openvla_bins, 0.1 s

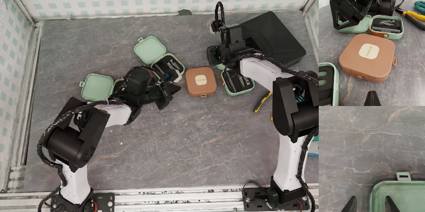R 206 -209 985, -18 -30 94, 96 -28 9, 35. L 63 -60 910, 83 -21 52, 43 83 -35, 0. Camera 880, -2 -37 -93

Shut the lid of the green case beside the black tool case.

129 130 130 127 127 127 99 128 128 128 128 128 128 0
